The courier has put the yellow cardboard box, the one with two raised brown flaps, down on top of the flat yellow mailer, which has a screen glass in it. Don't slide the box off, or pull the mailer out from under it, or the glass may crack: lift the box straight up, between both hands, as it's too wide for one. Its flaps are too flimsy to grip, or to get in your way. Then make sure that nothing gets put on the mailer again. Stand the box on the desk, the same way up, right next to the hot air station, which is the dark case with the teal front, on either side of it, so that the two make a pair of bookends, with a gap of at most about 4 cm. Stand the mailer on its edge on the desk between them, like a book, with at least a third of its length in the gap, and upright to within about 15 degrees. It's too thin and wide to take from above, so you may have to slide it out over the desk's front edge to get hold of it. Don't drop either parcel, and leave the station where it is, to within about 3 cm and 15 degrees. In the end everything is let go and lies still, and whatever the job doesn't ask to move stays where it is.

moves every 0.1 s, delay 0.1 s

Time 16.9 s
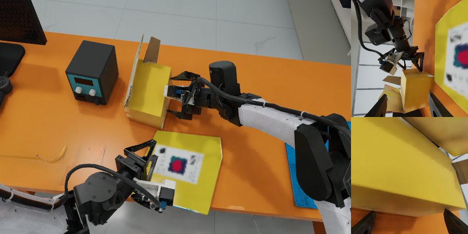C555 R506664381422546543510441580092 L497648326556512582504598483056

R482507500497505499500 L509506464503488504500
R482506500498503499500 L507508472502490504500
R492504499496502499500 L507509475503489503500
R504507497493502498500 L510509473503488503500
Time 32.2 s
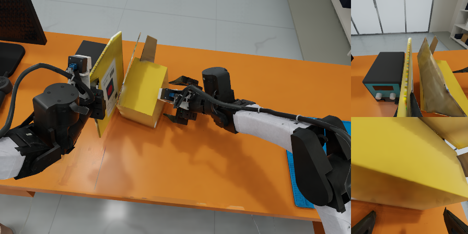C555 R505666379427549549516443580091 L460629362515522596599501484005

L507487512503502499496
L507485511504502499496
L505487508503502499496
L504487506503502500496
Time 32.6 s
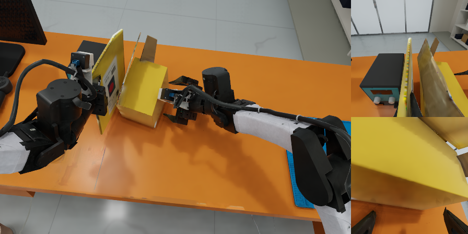C555 R505666379427549549516443580091 L461629365515522596599501484005

L504487505503502499496
L505487504503502500496
L505488504503502500496
L504488504503502500496
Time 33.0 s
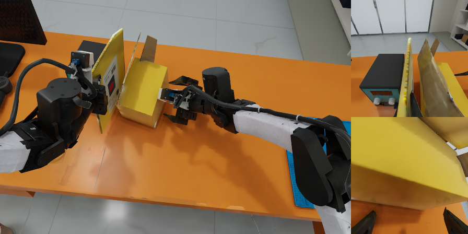C555 R505666379427549549516443580091 L461628366515522596599501484005

L503490502503502500496
L502494501
L501495501
L501497500
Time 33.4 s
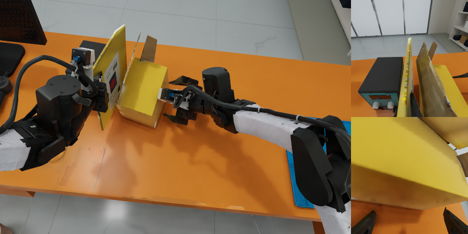C555 R505666379427549549516443580091 L461627366517520596598502482005

L500497500
L500498500
hold
hold
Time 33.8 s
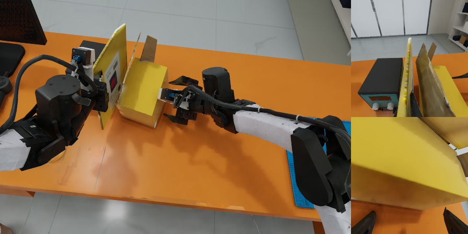C555 R505666379427549549516443580091 L462626366517520597598502482005

L494504499502499500496
L488508499504499501496
R497500502 L485519497503499502496
R493501504 L485535494499499506496
R485500503501499501500 L491539494496499506496
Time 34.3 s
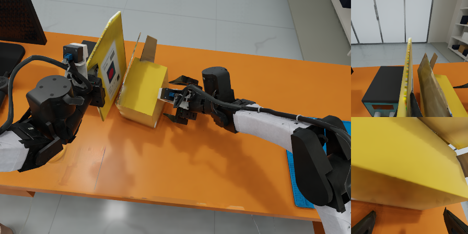C555 R505665380427548549516443580091 L459622367516510598599499484005

R479503498500497501500 L495537495495500505496
R484507496 L496530495495500504496
R482507495 L496524495495500504496
R478506494499497499500 L496520494496500503496
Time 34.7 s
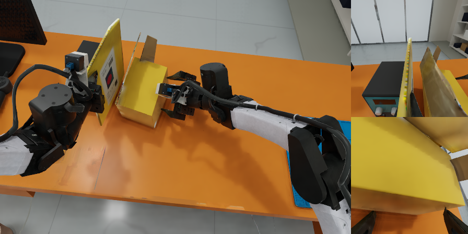C555 R503664383427547550517442580091 L458628367516510598599501484005

R479506493 L496520494496500503496
R478506492 L496520494496500503496
R478506492 L496520495496500503496
R477507492 L497516496497500503496
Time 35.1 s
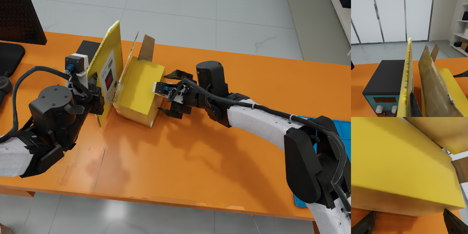C555 R500664384427547549516442580091 L458629367516512598599502484005

R477507492 L498509498
R478508492499497499500 L499504499
R479508492499497499500
R480508491499497500500
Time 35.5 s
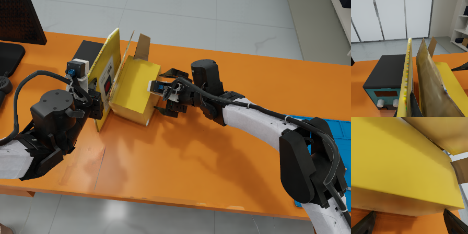C555 R497664384426547549516442580091 L457632366516514598599504484005

R483508490
R485509490
R485509490
R485509489
